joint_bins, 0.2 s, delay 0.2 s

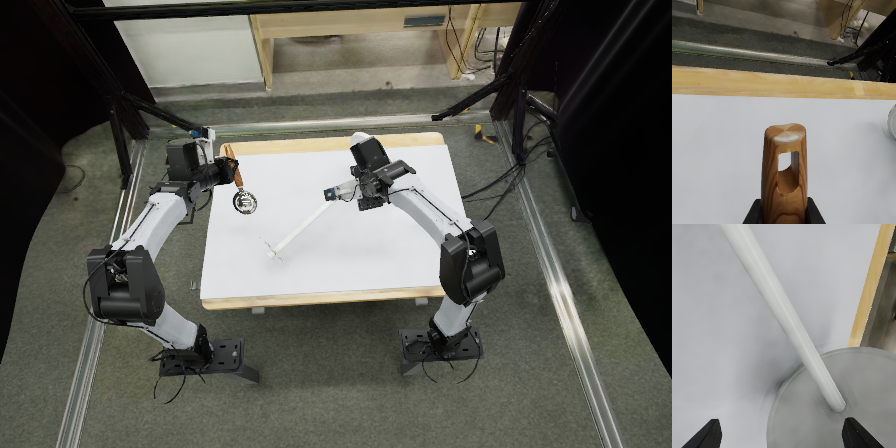R joints 26 98 81 -42 4 -77, 393 -128 164, 48 16 -86, 85 16 51, 71. L joints -4 94 69 -12 18 -13, 469 223 199, 74 -36 -57, -17 -92 35, 23. Camera -151 -49 997, 47 0 -88, -5 -100 -2

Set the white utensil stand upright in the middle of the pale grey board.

127 130 128 129 127 121 188 132 121 126 140 137 135 0
